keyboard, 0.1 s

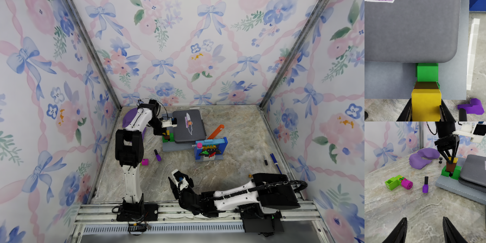R -40 749 249, -55 28 79, 81 -2 58, 48. L -107 787 532, 40 92 4, 12 0 -99, 30. Camera 900, 0 78 62, 100 0 0

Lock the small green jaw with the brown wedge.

L> f2 x12
